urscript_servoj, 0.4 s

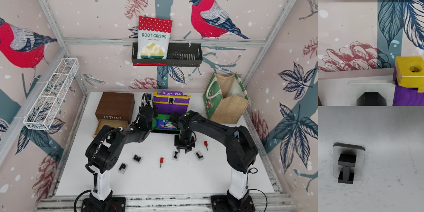R joints 39 111 85 -72 -8 44, 240 -82 79, -21 3 -98, -10 -99 0, 29. L joints -32 111 59 44 -26 -4, 500 93 187, 99 -8 -14, -8 -100 0, 23. Camera -128 72 919, 63 -3 -78, -2 -100 2
servoj([0.6856, 1.9325, 1.4792, -1.2534, -0.1349, 0.7756]) # right
rq_move(176) # right
servoj([-0.5540, 1.9315, 1.0315, 0.7605, -0.4486, -0.0633]) # left
rq_move(192) # left

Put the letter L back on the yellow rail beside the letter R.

servoj([0.5668, 1.7894, 1.3264, -1.2446, -0.0453, 0.3587]) # right
servoj([-0.5559, 1.9322, 1.0317, 0.7603, -0.4542, -0.0633]) # left
rq_move(255) # left
